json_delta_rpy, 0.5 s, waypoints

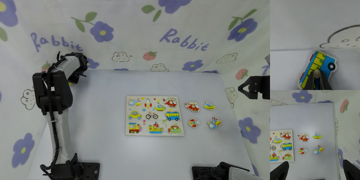R 277 -356 303, 47 -1 -88, -2 -100 0, 94. L 475 479 19, -2 72 -70, 100 0 -2, 12. Camera 56 50 678, 48 1 -88, 3 -100 0

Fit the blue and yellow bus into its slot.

{"right": {"position": {"x": 0.2, "y": 0.0, "z": 0.1}, "rotation": {"roll": 0.0, "pitch": -0.1, "yaw": 0.0}}, "left": {"position": {"x": -0.6, "y": -16.2, "z": 62.8}, "rotation": {"roll": 0.3, "pitch": -4.7, "yaw": -6.0}, "grip": 0.00}}
